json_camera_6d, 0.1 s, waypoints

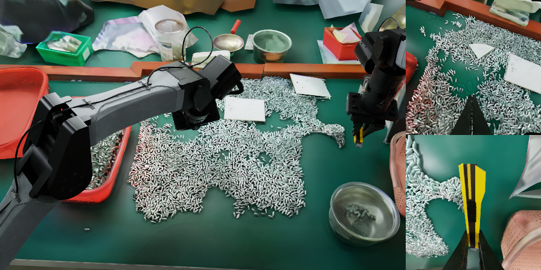R 370 -7 813, 1 66 75, 96 20 -19, 18. L -26 -45 845, -10 9 99, 96 -25 12, 3. Camera 687, -1 -65 -76
{"right": {"position": [0.370, -0.007, 0.813], "rotation": [0.273, -0.726, 0.631, 0.962, 0.198, -0.189], "gripper": 0.018}, "left": {"position": [-0.026, -0.045, 0.845], "rotation": [-0.255, -0.965, 0.064, 0.962, -0.246, 0.119], "gripper": 0.003}}

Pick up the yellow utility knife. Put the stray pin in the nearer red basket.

{"right": {"position": [0.367, -0.009, 0.808], "rotation": [0.264, -0.724, 0.637, 0.965, 0.190, -0.183], "gripper": 0.000}, "left": {"position": [-0.024, -0.045, 0.840], "rotation": [-0.256, -0.964, 0.070, 0.961, -0.245, 0.131], "gripper": 0.000}}
